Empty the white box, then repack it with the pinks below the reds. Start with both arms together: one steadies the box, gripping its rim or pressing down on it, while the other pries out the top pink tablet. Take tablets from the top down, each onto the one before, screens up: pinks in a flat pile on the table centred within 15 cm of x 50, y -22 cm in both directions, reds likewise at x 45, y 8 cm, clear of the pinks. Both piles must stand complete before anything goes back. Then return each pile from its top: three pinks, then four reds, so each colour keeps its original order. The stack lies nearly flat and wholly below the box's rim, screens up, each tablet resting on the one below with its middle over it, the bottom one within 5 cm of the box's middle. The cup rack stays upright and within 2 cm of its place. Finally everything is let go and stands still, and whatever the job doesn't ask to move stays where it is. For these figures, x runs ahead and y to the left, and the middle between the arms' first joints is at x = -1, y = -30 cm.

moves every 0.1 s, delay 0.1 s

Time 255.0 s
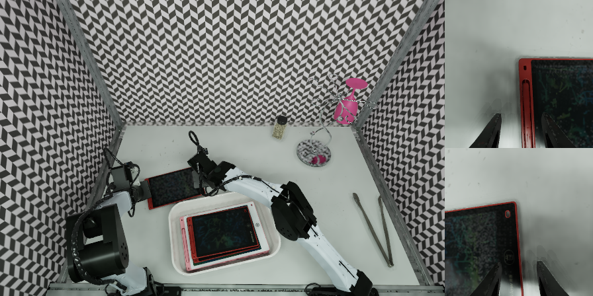C551 R476716388472582551595518525038 L421713373498582557595483527041

R499498501
R499498501
R499498501
R499498501
R499498501
R499498501
R498498502500498501500 L502500499500498500500
R497498503500497501500 L504500497500496500500
R496499504500495501500 L505500496500495500500
R495500504500494501500 L504499496501493500500
R495505503499494501500 L501498498502493500500
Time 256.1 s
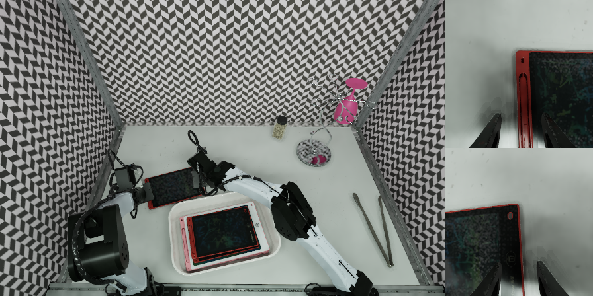C551 R475716388471581551595517527038 L423716371498583555595484528041

R495509502499495501500 L500498500503493500500
R496513502499497501500 L498500502503494500500
R497515502 L498502503504495499500
R498515501499498500500 L498504504503496499500
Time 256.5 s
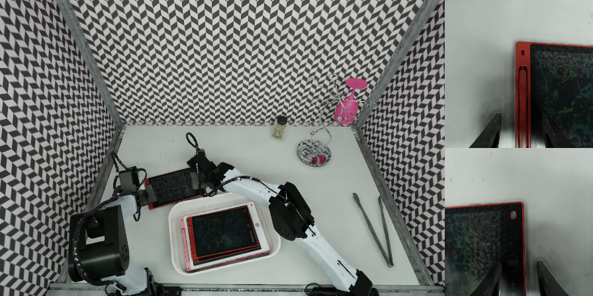C551 R474718388470581550594516531038 L424717370495583555594485531041

R499517500 L498506504502497499500
R500518499 L499505504502498499500
R501518498498499498500 L500506501
R500517496497499498500 L503506499
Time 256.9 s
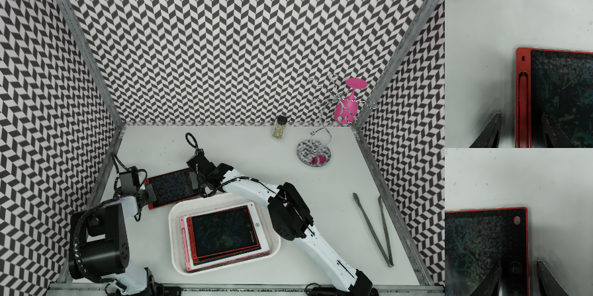C551 R473719390468579552593517532038 L424718371494581558594484531041

R499516495496499497500 L506505499498498498500
R496516493496499497500 L509505500498498498500
R494516490496499497500 L511505501498499497500
R493516486495499498500 L512505502498499497500
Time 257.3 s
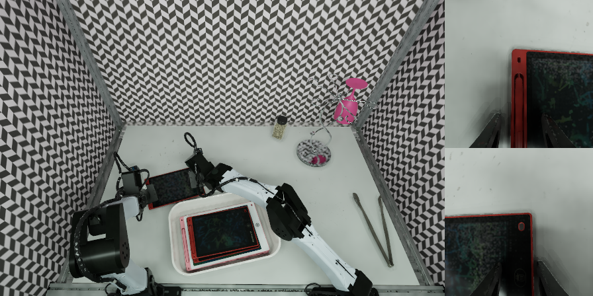C551 R471719391467578553593517533038 L425718372494581559594485531041

R492516485494498498500 L513505502498499496500
R488514482494497500500 L515504503499500495500
R482511479493495503500 L519502504499502493500
R475508473493493506500 L524501505500505490500
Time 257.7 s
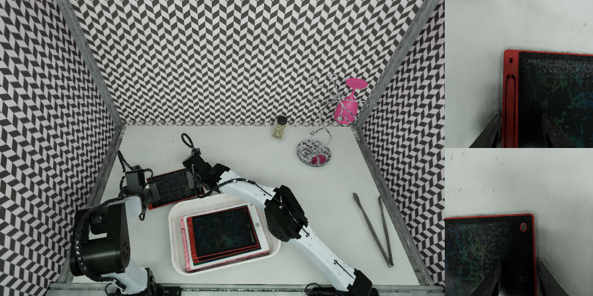C551 R470719391469578554593515532038 L427718373492580559594486532041

R468505469492490509500 L529499506501508487500
R465501466492489511500 L531497507502509485500
R461497464491488513500 L533495507502510484500
R463487466490488514500 L532488507502510483500
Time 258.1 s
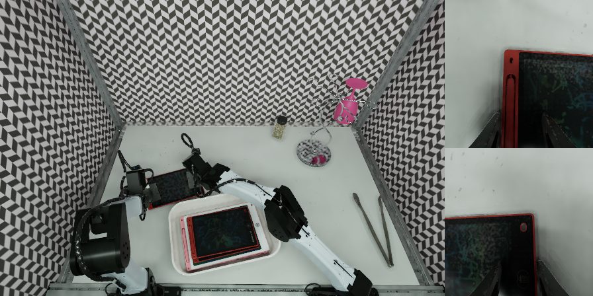C551 R470719391469578554593515532038 L427718373491580559593486533042

R466477467489488514500 L531481507502510481500
R471464470487488516500 L532472508501510479500
R476451473485488518500 L534462510501509478500
R484442480484488519500 L541453516502510478500
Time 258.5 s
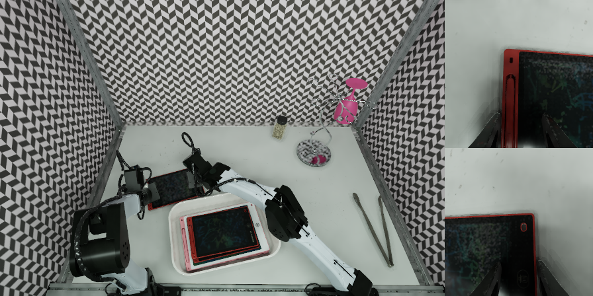C551 R470718390468580551593517532038 L427717372496583556593482533042

R491433485484489521500 L546447519502510478500
R499427488486489520500 L555447521501510480500
R505425489487489519500 L562450519499511481500
R509422491489490518500 L566452517497510483500
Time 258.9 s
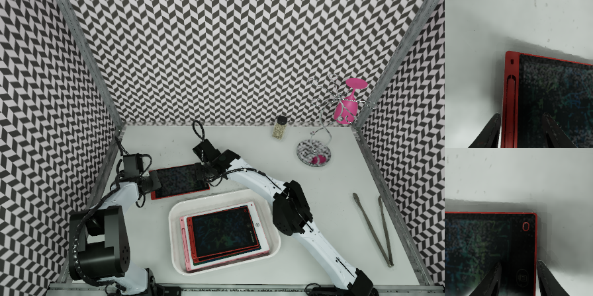C551 R478712393464585539592526529038 L433705378505583555592474530042

R510421492492489517500 L566454516496509484500
R510424484493489515500 L564461508495509486500
R508428475494488514500 L560469500493508487500
R502435459495488514500 L553479482493507489500
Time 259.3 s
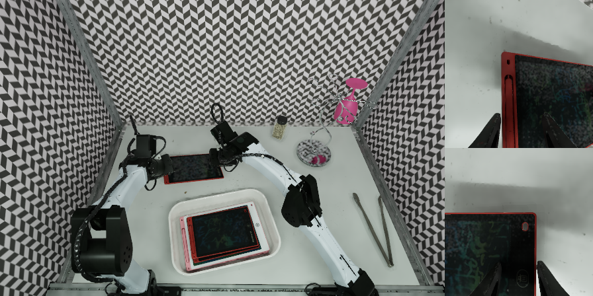C551 R492702399464587534592529524038 L448691385513583554592469524042

R498443447497488514500 L548485472494505490500
R491452440499489515500 L541489461495505491500
R484455444502490517500 L536487456498504491500
R475459453504491518500 L529486462500503492500
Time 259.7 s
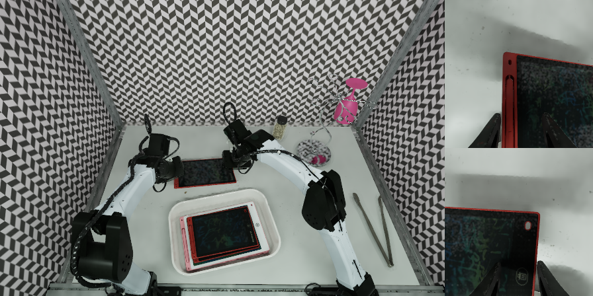C551 R504696387467591527594527523038 L458690377517586548592469523042

R475464454504492518500 L528488464501503492500
R478466454503494517500 L530490464501503492500
R479466457503495516500 L530490467501503491500
R480464457504495516500 L531488467502503491500
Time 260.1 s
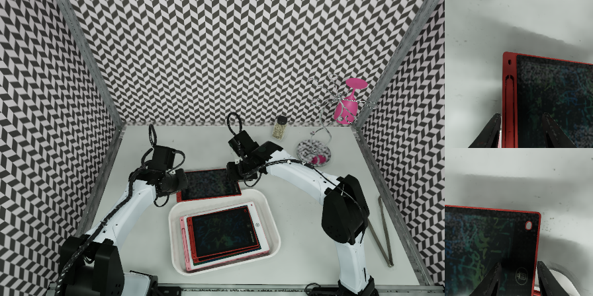C551 R507696374467591526593527525038 L462690364516587546593471523042

R482465456504496516500 L531486467502503490500
R482467458504496516500 L531488469502503490500
R482468457503496516500 L531488468502503490500
R482469457503496516500 L532488467502503490500
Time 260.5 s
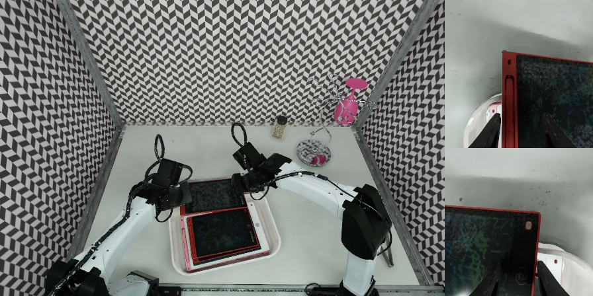C551 R512695362469591527594525524038 L466689352517588545593471521042

R482471459503496516500 L531488470502502489500
R482473458503497517500 L532489469501502489500
R482475457503497517500 L533490469501501488500
R480476463502497517500 L531490474501501488500
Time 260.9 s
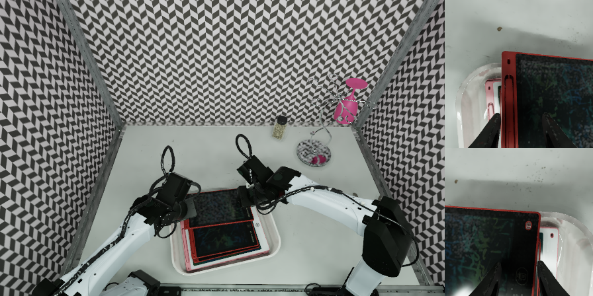C551 R517694350471591528594523523039 L471690340517588544594473519042

R477485467502497516500 L530498478502499489500
R475495471502497515500 L530506483502498490500
R474495477502497515500 L528504491502499489500
R471498485502497515500 L525504501504498489500
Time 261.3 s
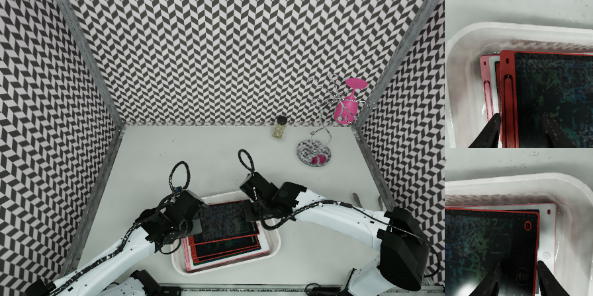C551 R520698341474592529595520523039 L474695330515590540596476518042

R469496494504498516500 L524501510506496488500
R470499495504497515500 L526504511506498489500
R470499495503497514500 L527501513506498489500
R470498497502497514500 L527497515507499488500
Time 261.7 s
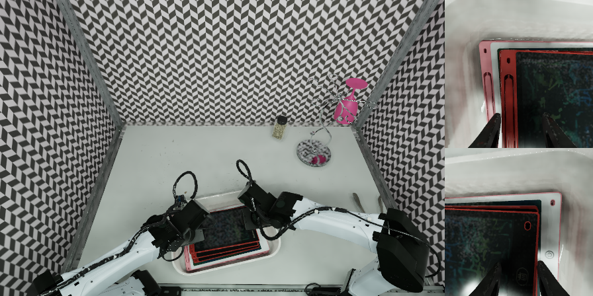C551 R520703338475592531595518524039 L474702327511592538596480520042

R470498497501498514500 L527494516508499487500
R470498496501497514500 L527493516508499487500
R470497495500497514500 L527492515507499487500
R471497494500497513500 L528491515507500487500
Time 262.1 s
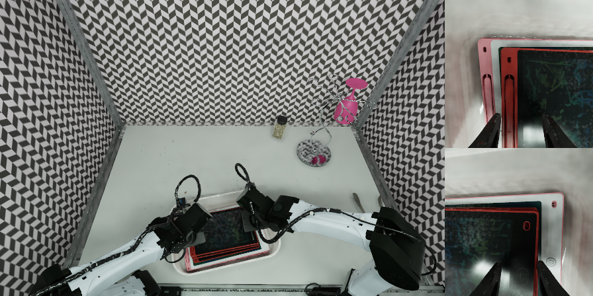C551 R519707339476591533596517524039 L474706327509592539596482521042

R471494494499497514500 L528489515507500486500
R471494493499496514500 L528489514506500486500
R470495493499496514500 L528490514506500486500
R471494493499496514500 L528488514506500486500
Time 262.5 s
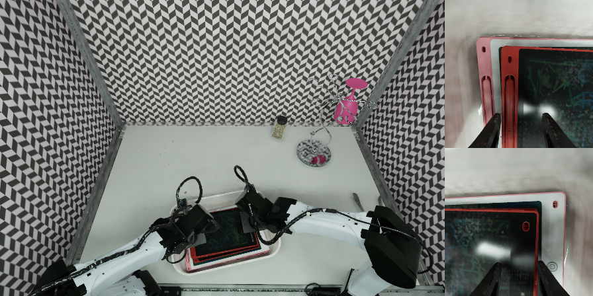C551 R519709339477591534596516523039 L474708328507592539596484521042

R471493493499496514500 L528487514506500486500
R471493493499496514500 L528487513506500486500
R471493493498496514500 L528487513506500485500
R471493493498496514500 L528487513506500485500
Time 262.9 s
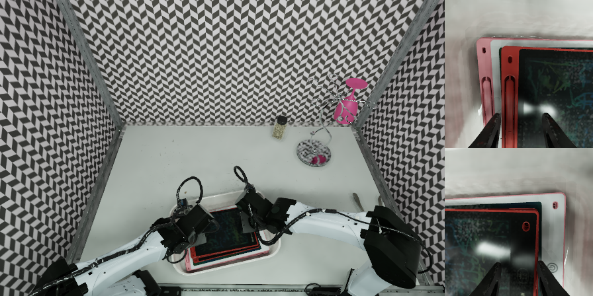C551 R519709339477591534596515523039 L474709328507592539596484521042

R471492493498496514500 L528487513506500485500
R471492493498496514500 L528487513506500485500
R471493492498496514500 L528486513506500485500
R475494493498496513500 L525488512505500486500
R478494494498497512500 L521489510505500488500
R488496495498498509500 L512491507504499491500
R497499497498499506500 L503494504503499494500
R506496498498500503500 L494493501501498497500
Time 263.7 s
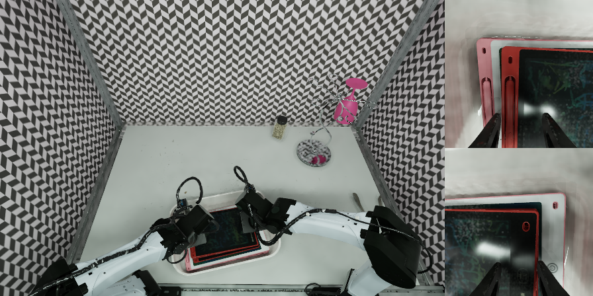C551 R519709339477591535596516523039 L474709328507592540596483521042

R515493498498501500500 L486491497499498500500
R518479497 L483480495498498502500
R521467497498501498500 L482472492497499504500
R520451497 L485455493498500503500
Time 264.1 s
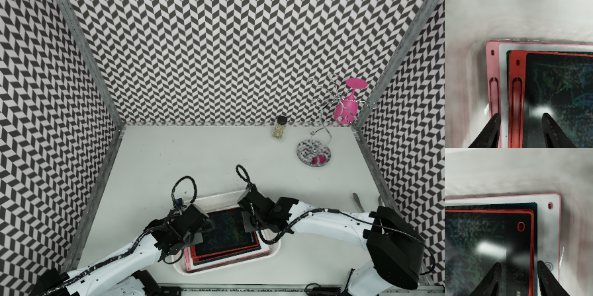C551 R521708340477591534596515523039 L472706328508591540596482522042

R517439497498501500500 L486445494498500502500
R522440496 L483446493497501503500
R528447493497501499500 L480452490496501503500
R529464491495501497500 L480468488495502504500
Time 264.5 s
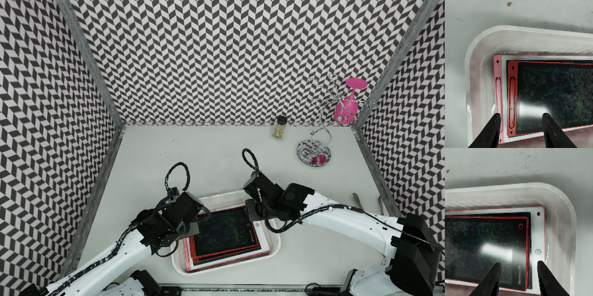C551 R524690342476590537596517522039 L470689329509590543595480522042

R525476489495500497500 L482478487495502504500
R518487489495500498500 L487489488495502503500
R513492489496499499500 L491493490496501502500
R509492491497499501500 L494495493497500501500
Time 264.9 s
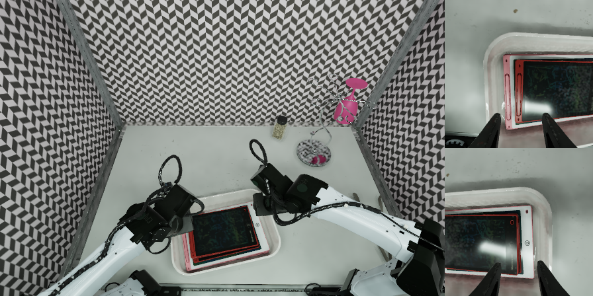C551 R529684342479591535597514520039 L467683328507591540596483521042

R506491493 L495494495
R505490494498500503500 L496493496
R505490495499500503500 L497493497
R505490495499500503500 L497493497
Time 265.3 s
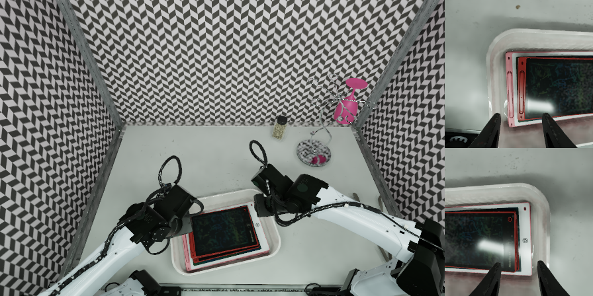C551 R529684341480592534597513521039 L466683327507592539597484521042

R504490495499500503500 L497493497
R504490495499500503500 L497493497
R504490495 L497493498
R504490495499500503500 L497493498
R504490495 L497494498
R504491496 L497496497
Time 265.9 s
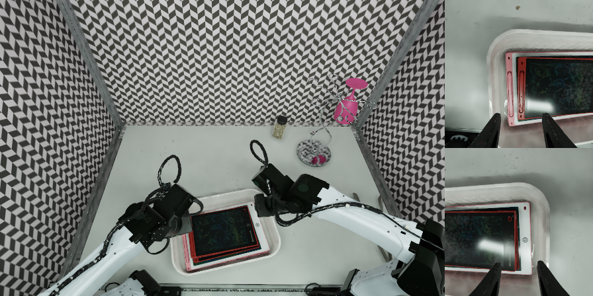C551 R530684341480592534597514521039 L466683327507592539597484521042

R503495497 L497496498
R501499499 L497496498
L498496498
L498496498
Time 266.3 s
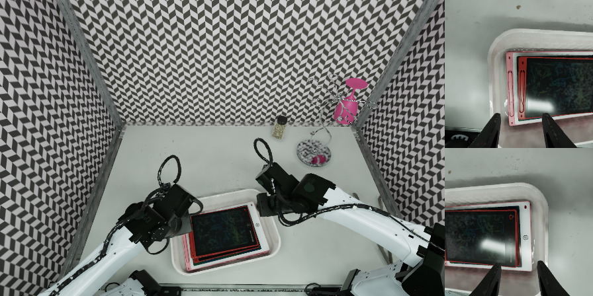C551 R531681340478591534597516521039 L466683327507592539597484521042

L498496498
L498496498
L498496498
L498496498
L498496499
L498497499
hold
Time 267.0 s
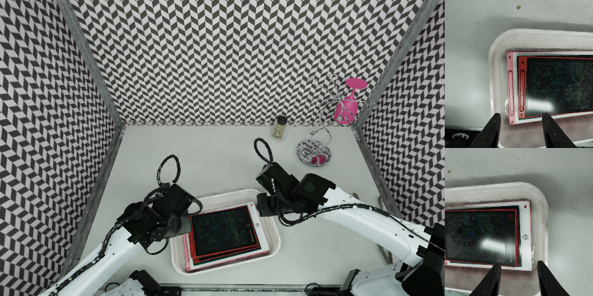C551 R531681340478592533596516521039 L466682326507592539596484521042

hold
hold
hold
hold
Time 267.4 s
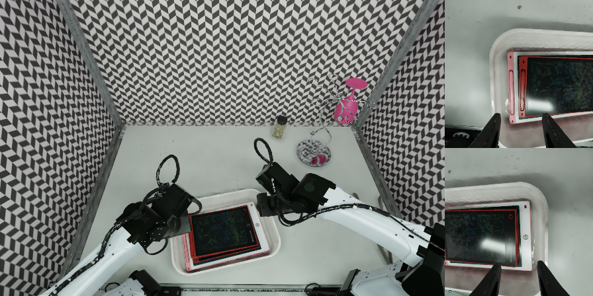C551 R531681340478592533596516521039 L465682326507592538596484521042

hold
hold
hold
hold
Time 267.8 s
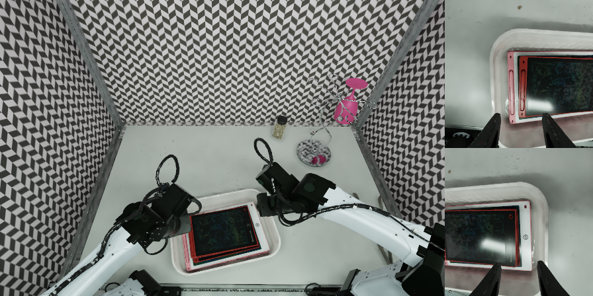C551 R531681340478592533596516521039 L465682326507592538596484522042

hold
hold
hold
hold
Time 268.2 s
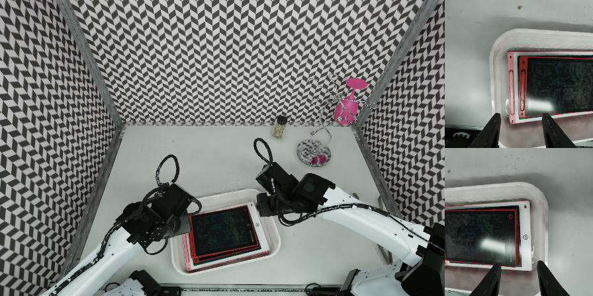C551 R531682340478592533597516521039 L465682326507592538596484521042

hold
hold
hold
hold
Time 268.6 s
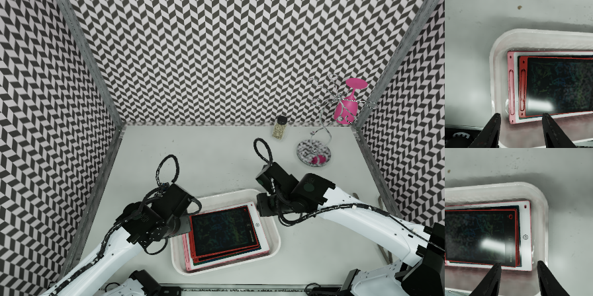C551 R531682340478592533597516521039 L465682326507592538596484521042

done
